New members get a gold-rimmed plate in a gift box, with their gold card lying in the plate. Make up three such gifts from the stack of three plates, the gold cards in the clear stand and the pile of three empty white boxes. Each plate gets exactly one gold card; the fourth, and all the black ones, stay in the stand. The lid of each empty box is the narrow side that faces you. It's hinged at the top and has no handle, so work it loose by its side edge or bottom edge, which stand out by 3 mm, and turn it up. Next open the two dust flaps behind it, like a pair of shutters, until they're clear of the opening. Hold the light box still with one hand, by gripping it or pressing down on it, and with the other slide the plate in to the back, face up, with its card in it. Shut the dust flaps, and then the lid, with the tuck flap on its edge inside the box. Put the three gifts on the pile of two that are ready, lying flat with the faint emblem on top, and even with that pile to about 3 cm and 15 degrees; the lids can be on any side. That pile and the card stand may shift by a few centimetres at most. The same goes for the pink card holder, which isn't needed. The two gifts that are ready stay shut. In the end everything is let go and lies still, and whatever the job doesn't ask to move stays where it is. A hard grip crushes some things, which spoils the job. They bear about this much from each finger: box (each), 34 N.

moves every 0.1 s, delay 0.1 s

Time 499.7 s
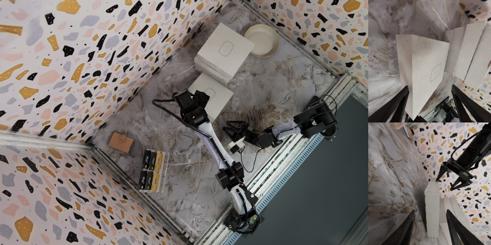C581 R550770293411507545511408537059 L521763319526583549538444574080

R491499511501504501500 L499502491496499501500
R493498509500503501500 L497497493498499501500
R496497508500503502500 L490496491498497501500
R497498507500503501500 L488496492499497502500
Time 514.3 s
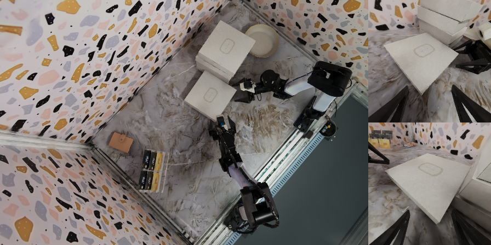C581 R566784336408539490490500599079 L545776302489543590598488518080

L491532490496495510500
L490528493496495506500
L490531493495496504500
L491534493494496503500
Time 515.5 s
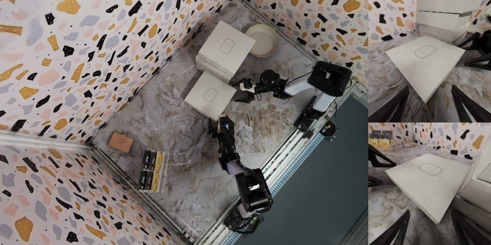C581 R566784336408539490490500599079 L544780305484536592598499517080

L493528488492495499500
L495525489492496499500
L497519490494497499500
L499513492496498499500
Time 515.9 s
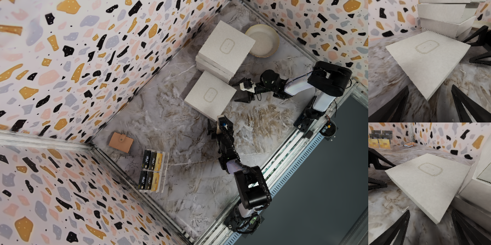C581 R566784336408539490490500599079 L542784303481540590598500520080

L500510494497499499500
L501506497
L501502499
hold
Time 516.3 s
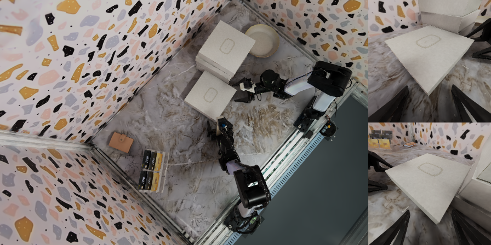C581 R566784336409539490490500599079 L542786302481542589598500521080

hold
R495503497 L498500501
R490504495 L495498503
R487503487500503500500 L495498504500503500500
R485499480500505501500 L494497506500505500500
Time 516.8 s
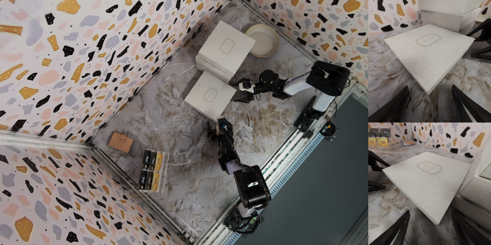C581 R564786336409541491491501600079 L542787301481544588598500521080

R489495477498500503500 L500495509501507499500
R494493479496496504500 L508494511502508498500
R498494488497496504500 L513495510502510498500
R498494490497496503500 L516494510503511497500
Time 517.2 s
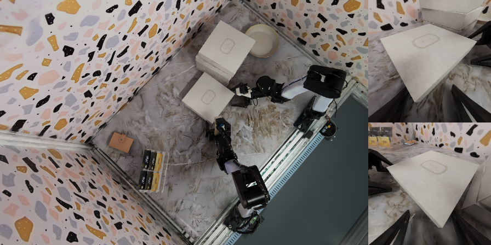C581 R562786331409541491491502600079 L540787302482544588598499520080

R499494491498496503500 L515494510503510497500
R499494491498496503500 L513494510503509498500
R497492488497495502500 L512493507503508498500
R495491486497494501500 L511492504503506499500
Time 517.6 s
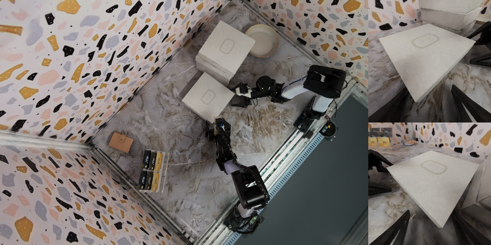C581 R562786331409541491491502600079 L540787302484544588598498519080

R492488483496492500500 L509490500503504500500
R489484480495490498500 L508488495503503500500
R487479476494489496500 L505483492503501502500
R486476474493488495500 L502475493505499504500
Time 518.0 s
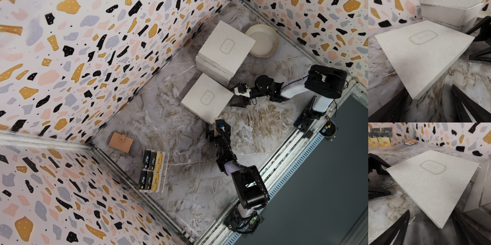C581 R560785330411544487489505599079 L541789299483546587598499520080

R485473473493487494500 L499471493506497505500
R485473473492487493500 L496468495507497506500
R487474473492487492500 L495466496508497508500
R488475472492487491500 L494465497508497509500
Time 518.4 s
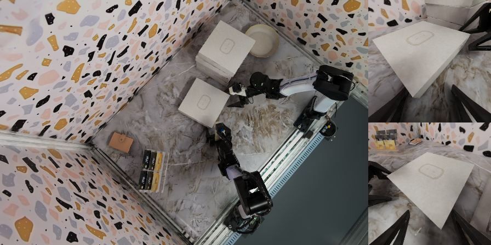C581 R554779327415549479483512598079 L539786294476547585597502526080

R490475472491488490500 L493465498508497509500
R490474473492488490500 L493465500508497510500
R492474475492489490500 L493465502508499510500
R495478480493491489500 L493468501507498510500
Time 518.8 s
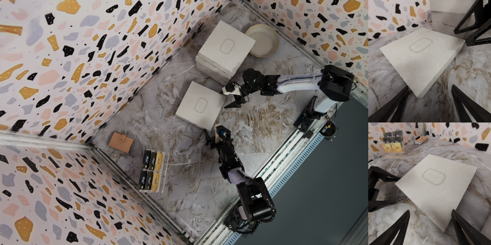C581 R547772322422554469475520595079 L537781292470543585595508529080

R500487486494494489500 L493473501506498509500
R503493488494496489500 L493475502505497508500
R506499489495496490500 L494478504505495508500
R506502490496497492500 L494480506506493509500
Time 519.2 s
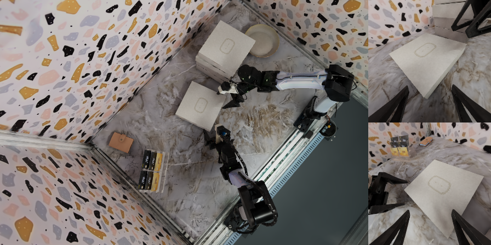C581 R545766321426557464474525593079 L535779291465541584594513532080

R505504491497497494500 L495482509506490511500
R504505492498498495500 L494484510508488513500
R503503493499498497500 L492488511507487514500
R502501493499498498500 L490486511508486514500
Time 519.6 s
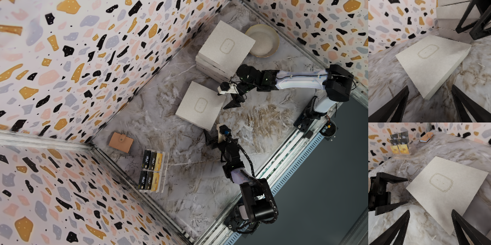C581 R546767321429559463475528593079 L536780292455537581589521540080

R501500494 L488480512510485515500
R500499495 L488477512512485515500
R500499497 L490478510510488511500
L492479507509492507500
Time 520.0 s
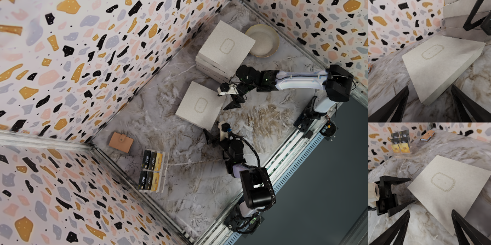C581 R546767319430560462474529592079 L534781294442529576581531550080

L494478505508495505500
L496482506507497503500
L498484506506498503500
L498485506506499502500
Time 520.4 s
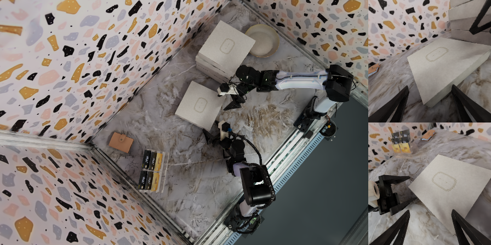C581 R547767319430560461474529592079 L533779294438525575578531554080

L499487506505500502500
L499492504503500501500
L500496502
hold
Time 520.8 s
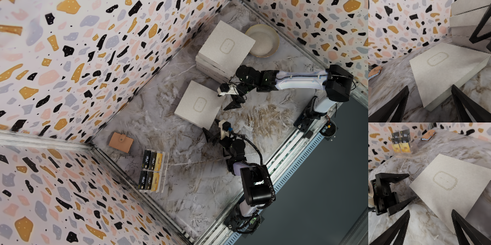C581 R547767319430560461474529592079 L532775295437521575577530556080

hold
L501502500
L501502500
L501502500
hold
L501502500
L501502500
L501502500
L501502500
R503506504504505505500 L502503498499501493512
R506513509508510510500 L504503497498501486512
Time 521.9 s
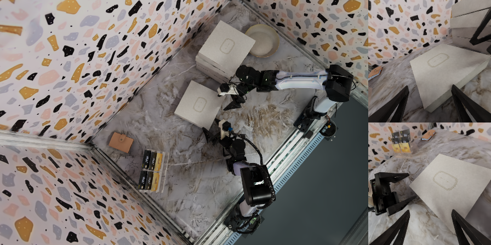C581 R546767319430559461473528592079 L532776295437521575577530556085

R510518514511515514500 L505503495499501480507
R507510519514518519500 L505500495500501476500
R499496524516520525500 L505507495499501474500
R500500526516522524500 L503514494498500473500
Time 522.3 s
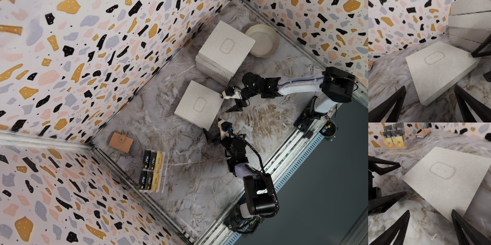C581 R552777320420554474480516597079 L535775295444533576583516554092

R499505526513520519500 L500520496498500479500
R498510524510518514500 L499521498498500485500
R498513521506515510500 L498518500499500491500
R502512516503512506500 L497514501500499494500
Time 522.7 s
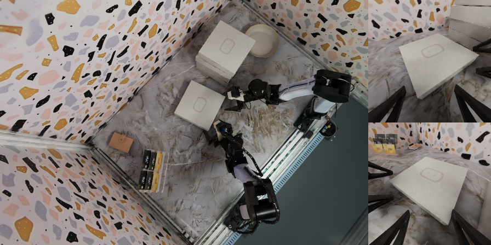C581 R551780325410542491491502600079 L535779294450543576585504553092

R502510511502508504500 L495513501500499496500
R498500509502506505500 L494509501502498497500
R497498508501505505500 L493507502502498498500
R498501507501505504500 L493505503503498499500
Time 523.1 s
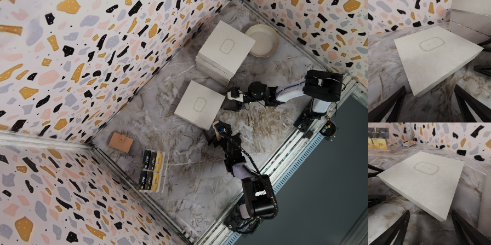C581 R552784326410543494494501600079 L536784293452546574585504553092

R498503506501505504500 L493504504504498499500
R498503506501505504500 L493503504504498499500
R498500506500504504500 L493500504504499499500
R499496506500504504500 L493497503504499499500
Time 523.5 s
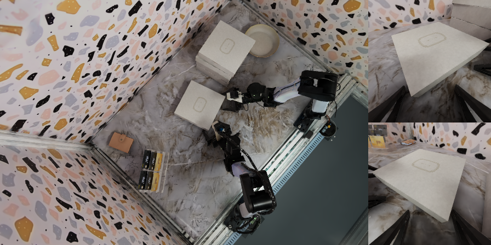C581 R551788326410543495494501600079 L535787294452547574585504553092

R499493506500504504500 L494495503504498499500
R499493506500504503500 L494496503504498499500
R500494506500504503500 L495497502503498499500
R500495506500504503500 L495497502503499499500
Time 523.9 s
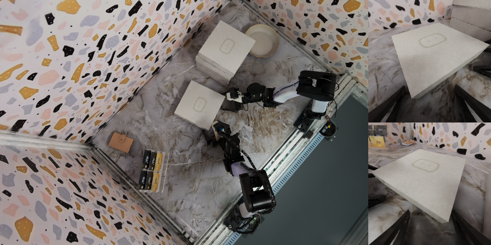C581 R551787326409542495494500600079 L535787294452546575585503553092

R500495506500504502500 L496498501
R501497505500503501500 L497499501
R502499503
R502499502
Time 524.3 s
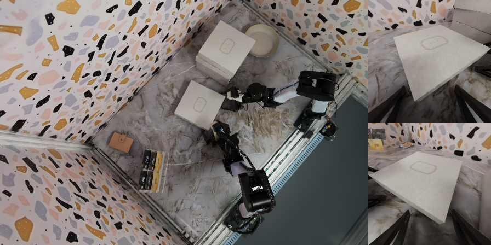C581 R551786327408540497497500600079 L534786294451544575584501554092

hold
R500498500
R499497500
R499497500
R499498500
R499498499
R499498499
R499498500
R499498500
R496496498 L499500504
R492495496 L498500508
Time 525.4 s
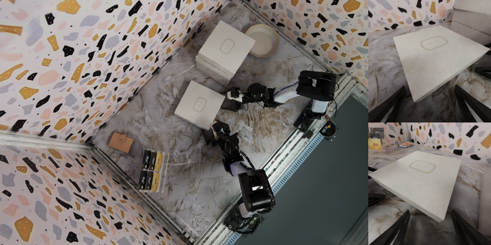C581 R551787327409540498498500600079 L534786295451544575584501554092

R491495493 L500501510
R490496491 L503503508
R493499493 L504505503
R495500494499499499500 L506506503498502499500
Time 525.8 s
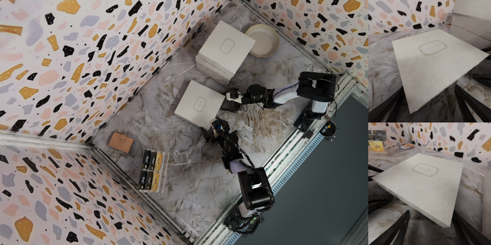C581 R550785325408539498498500600079 L533785298451542576584500554092

R494500491498496500500 L507506504498504498500
R494500488497493500500 L509506505498506497500
R493499485496491500500 L512505507499507496500
R494499485497491500500 L513505507499508496500
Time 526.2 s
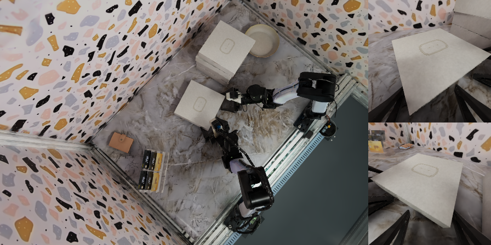C581 R549785325408539498498500600079 L533785298451543576584500554092

R494499485497492500500 L514505507499507496500
R495500485497492500500 L514504506499507497500
R495500485497492500500 L514504506499507497500
R495500485497492500500 L514504506499507497500
R495500485497492500500 L514504506499507497500
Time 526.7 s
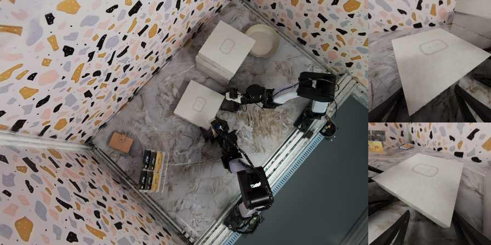C581 R549785325408540498498501600079 L532785298451543576584499554092

R496500485497492500500 L513504506499507497500
R497500485497492501500 L513504506499507497500
R498500485498492501500 L513503506499507497500
R499500485498493501500 L513503506500506497500
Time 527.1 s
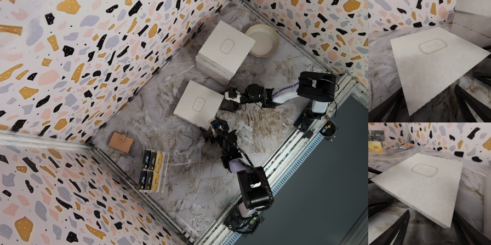C581 R548785326408540497498501600079 L532786298451544575584500554092

R499500485498493501500 L512502506500506497500
R499500485498493501500 L512502506500506498500
R499500485498493501500 L512502506500506498500
R500500486498493501500 L512501506501506498500
R500500486498493501500 L512501506501506498500
R500500486498493501500 L512501506501506498500
R500500485498493501500 L512501506501506498500
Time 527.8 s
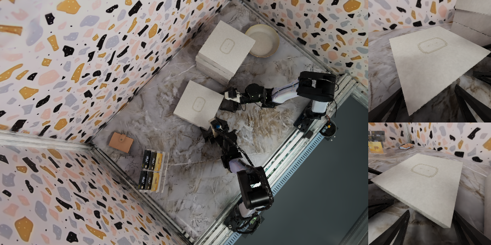C581 R548785326408540497497502600079 L532786298451545575584500554092

R500500486498493501500 L512501506501506498500
R500500486498493501500 L512501506501506498500
R500498485498493500500 L512500505501506498500
R500496485497493499500 L513498505500507498500
R501494485497494497500 L513496505500507499500
R501492485496494496500 L514494505500508499500
R503489485496494495500 L514491505501508500500
R503487485495494495500 L514487505501508500500
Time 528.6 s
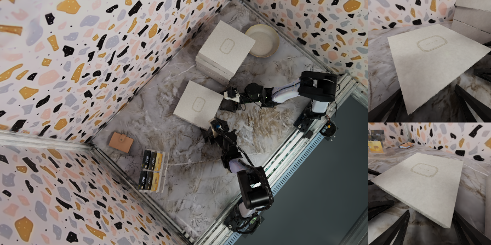C581 R548785326410543496497504600079 L532787298452546574584501554093

R503485485495494496500 L514484505502508501500
R502483486496494496500 L514482505502509501500
R501484487497495498500 L513482507504508502500
R500486488498495500500 L513481508505508502500
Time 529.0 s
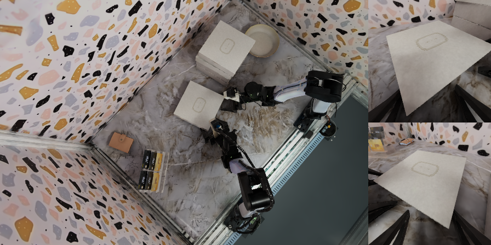C581 R549783325413549494497507600079 L533788297453549573585502553093

R499488489498495502500 L512481508506507502500
R499488489499495502500 L512481508506507502500
R499488489499495503500 L512481508506507501500
R499488489499495503500 L512481508506507501500
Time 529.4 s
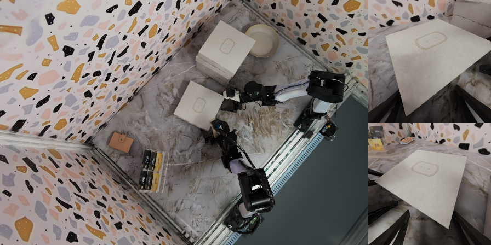C581 R549783325413550493497508600079 L533788297453549573585503552093

R499488489499495503500 L512481508506507501500
R499488489499495503500 L512481508506507501500
R499487489499495503500 L511481509506506501500
R498487489499495503500 L510481509507506502500
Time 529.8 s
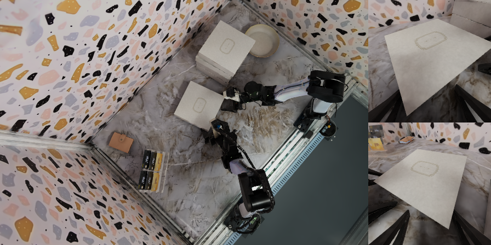C581 R549784324414550493497508600079 L534788296454550573586503552093

R498486489499495504500 L510481509507506502500
R498486489499495504500 L509481510507506502500
R498486489499495504500 L510481510507506502500
R500500500500500500500 L500500500500500500500
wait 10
R500499496499498500500 L503498502501502500500
R500499493498496500500 L504496505502503499500
R500499491497495501500 L506496506503504499500
R501498489497494501500 L507495507504505498500
R500498489497495501500 L507495507504505498500
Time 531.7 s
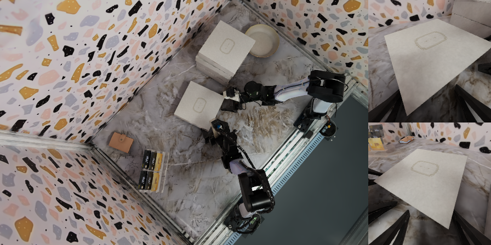C581 R549784324414550492496509600079 L534788296454550573586503552093

R500499490497495501500 L507495507504505498500
R500499490498495501500 L507495507504505498500
R500499490498495501500 L507495507504504498500
R500499490498495501500 L507495507504504499500
R500499490498495501500 L507495507504504499500
R500497490498495501500 L506493507504504499500
R499496490498495502500 L505492508505504499500
R497494491499495503500 L504490508506503500500
R496492491499496504500 L504488509507503500500
R495490492499496505500 L503486509507503501500
R494488492499496506500 L502484510508502502500
R493486493500496507500 L501483510508502503500
R492484493500496508500 L500481511509502503500
R492485493500496508500 L500481511509502503500
R493485493500496508500 L500481511509502503500
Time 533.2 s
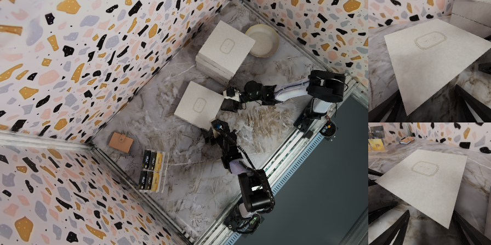C581 R549783325413549492496509600079 L534788296454550574586503551093

R493486493500496507500 L500481511509502503500
R494488493500496506500 L500481511509502503500
R495489492500496506500 L500481511509502503500
R495489492500496506500 L500481511509502503500
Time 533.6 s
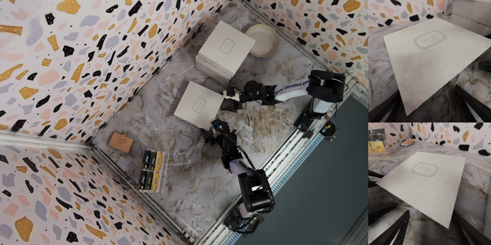C581 R548783325413548492496509600079 L534788296454550574586503551093

R495489492500496506500 L500481511509502503500
R495490492500496505500 L500481511509502503500
R496491492500496505500 L501481511509502503500
R496491492500496505500 L500481511509502503500
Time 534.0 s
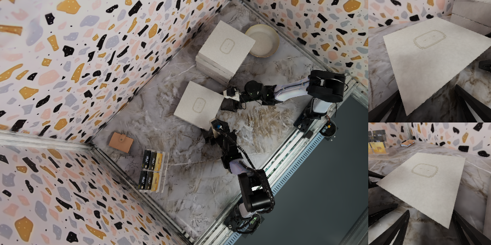C581 R548782325412547493496508600079 L534788296454550574586503551093

R496491492500496505500 L500481511509502503500
R496491492500496505500 L500481511509502503500
R496491492500496505500 L500481511509502503500
R496491492499496505500 L500481511509502503500
R496491492499496505500 L500481511509502503500
R496491492500496504500 L501481511509502503500
R496492492500496504500 L501481511509502503500
R496492492500496504500 L501481511509502503500
R496492492499496504500 L500481511509502503500
R500500500500500500500 L500500500500500500500
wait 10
L499497501501500501500
L498495502502499501500
R500500499 L497493503503499502500
R500500498 L496490503504498502500
R500500498499499500500 L495488504506498503500
R500500498 L494486505507497503500
R499497498500498501500 L493483506508497504500
R498495498500498503500 L492481506509497505500
R496492498500498504500 L491478507509497506500
R495489498500498505500 L491476508510497507500
R494487499501499507500 L490474508510497508500
R493484499501499508500 L490473508510497509500
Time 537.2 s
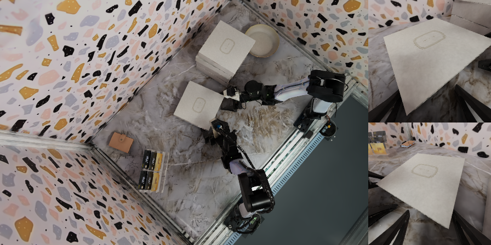C581 R548781325412546493496508600079 L533787297454549574586503551093

R492483499501499509500 L489472508510497510500
R492483499502499509500 L489472508510497510500
R492482499502499509500 L490472508510498510500
R492483499502499509500 L490472508509498511500
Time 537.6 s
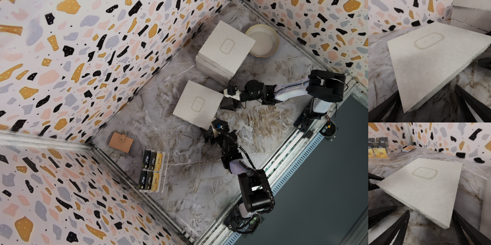C581 R546778326409542494496507600079 L532785297452546575585505552093

R493483499502499508500 L490472508509498511500
R493483499502499508500 L490472508509498511500
R493483498502499508500 L491472507509498511500
R493483498502499508500 L491472507509498510500
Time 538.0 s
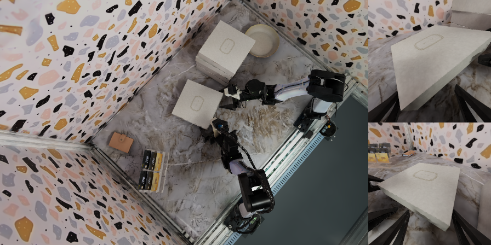C581 R545775326407537494496505600079 L531783298450542575585510551093

R494483498502499508500 L492473507509498510500
R494484498502499508500 L492474507508498509500
R495487498502499506500 L493476507508498508500
R496490497501499505500 L494478506508498507500
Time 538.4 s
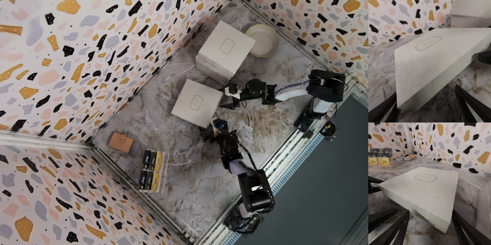C581 R544773327406533495496504600079 L531781298448540576585512551093

R497492497501499504500 L494479506508498506500
R497493497501499503500 L495480506507498506500
R498495497 L495480506507498506500
R498495497 L495481505507498505500
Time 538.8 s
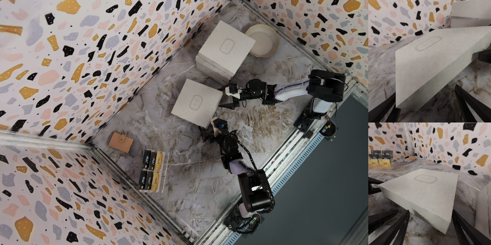C581 R544772327405532495496504600079 L530781298448539576585513552093

R498495497 L495481505507498505500
R498495497 L495481506507498505500
R498495497 L495481506507498505500
R498495497 L495481505507498505500
R498495497 L495481505507498505500
R498495497 L495481505507498505500
R498495497 L495481505507498505500
R498495497 L495481505507498505500
R497493497501499504500 L495479506508498506500
R497490497501499505500 L494476506508498508500
R496488497501499506500 L493474506508498509500
R496488497501499506500 L493473506508498510500
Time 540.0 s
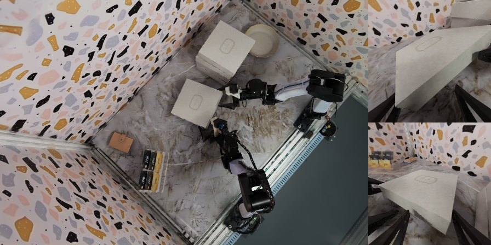C581 R543771327405530495496503600079 L530780298447537576584515552093

R496488497501499506500 L493473506509498510500
R496488497502499506500 L493472506509498510500
R496488497502499506500 L493472506509498510500
R497489496501499505500 L493473506508498509500
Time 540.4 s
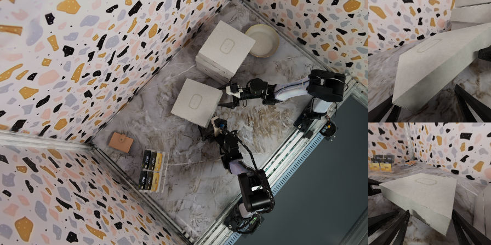C581 R543768327404526495496502600079 L529777299445534576583518552093

R497489496501499505500 L494473505508498509500
R497489496501499505500 L494473505508498509500
R497490496501499505500 L495475505508498508500
R497492496501499504500 L495477505508498507500
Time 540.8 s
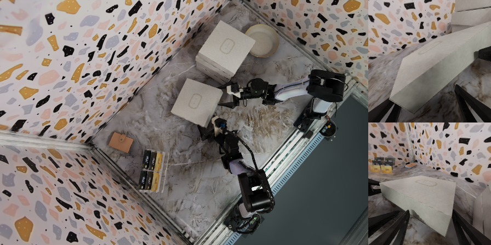C581 R542766327403523496496501600079 L528775299443530577582521553093

R498494496501499503500 L496479505507499506500
R498495496 L497481504507499505500
R499496496 L497482504507499505500
R499497496 L497483504506499504500
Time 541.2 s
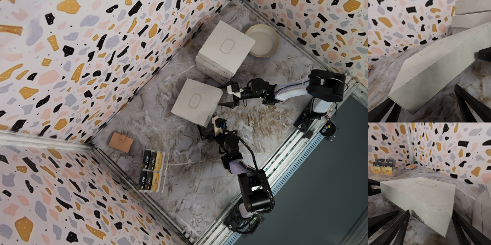C581 R542766328403522496496501600079 L528774299443529577582521553093

R499497496 L498483504506499504500
R499497496 L498484504506499504500
R499497495 L498484504506499504500
R499497496 L498484504506499504500
R499497496 L498484504506499504500
R499497496 L498484504506499504500
R499497496 L498484504506499504500
R499497495 L498484504506499504500
R499497496 L498485504506499504500
R499497496 L498485504506499504500
R499497496 L498485504506499504500
R499497495 L498485504505499504500
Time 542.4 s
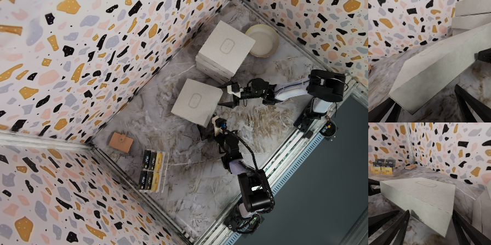C581 R542765328402522496496500600079 L528774299443528577582521554093

R499497495 L498485504505499504500
R499497495 L498485504505499504500
R499497495 L496486502503498506495
R499497495 L493486500502496508495
R499497495 L492487499501495508494
R499497495 L491487497502494508494
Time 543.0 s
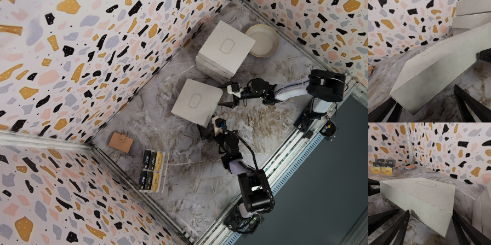C581 R542765328402522496496500600079 L527774299441528576581524554088

R499497495 L489487496502492507494
R499497496 L490487496503493506494
R499498496 L491488496503493505494
R499498497 L493489498503494504494
